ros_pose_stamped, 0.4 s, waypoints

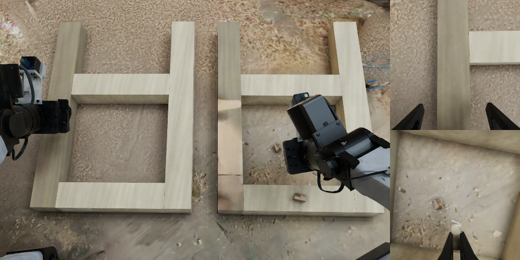R 250 -197 64, 32 5 -94, 16 -99 0, 10. L 335 337 92, 49 0 -87, -2 -100 -1, 78. Camera -1 -1 859, 36 3 -93, 0 -100 -3
right_pose: {position: {x: 0.2501, y: -0.1966, z: 0.0644}, orientation: {x: -0.983, y: -0.080, z: -0.166, w: 0.012}}
right_gripper: {position: 0.0103}
left_pose: {position: {x: 0.3352, y: 0.3368, z: 0.0918}, orientation: {x: -0.967, y: 0.010, z: -0.256, w: 0.001}}
left_gripper: {position: 0.0781}

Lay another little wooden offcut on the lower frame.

right_pose: {position: {x: 0.2642, y: -0.2021, z: 0.0937}, orientation: {x: -0.982, y: -0.082, z: -0.168, w: 0.013}}
right_gripper: {position: 0.0053}
left_pose: {position: {x: 0.3352, y: 0.3368, z: 0.0920}, orientation: {x: -0.967, y: 0.010, z: -0.256, w: 0.001}}
left_gripper: {position: 0.0783}
